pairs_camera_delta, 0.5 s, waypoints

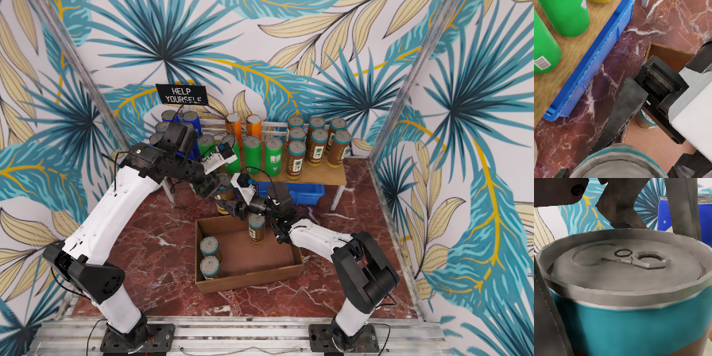R -133 50 767, -94 -26 20, 33 -72 61, 56. L -127 14 726, 59 26 76, 43 70 -57, 56. Camera 896, 2 -63 -78

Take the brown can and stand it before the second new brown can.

R: position x=+0 y=-2 z=-1 rotation rx=-0.5 ry=-0.1 rz=+0.8 grip=-13 | L: position x=+0 y=-1 z=-1 rotation rx=+0.4 ry=+0.1 rz=-0.1 grip=+19
